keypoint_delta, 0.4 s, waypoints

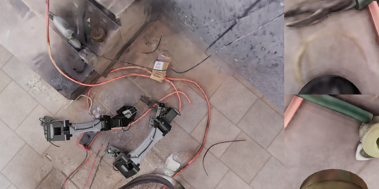R 92 1090 -81, -1 100 -1, 98 1 -17, 61. L -69 1181 -18, 58 73 36, 52 1 -86, 62. Camera 1205, 0 100 8, 100 0 0

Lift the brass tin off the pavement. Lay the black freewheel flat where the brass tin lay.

R500500500518500497481500503 L502506499491498521511498484
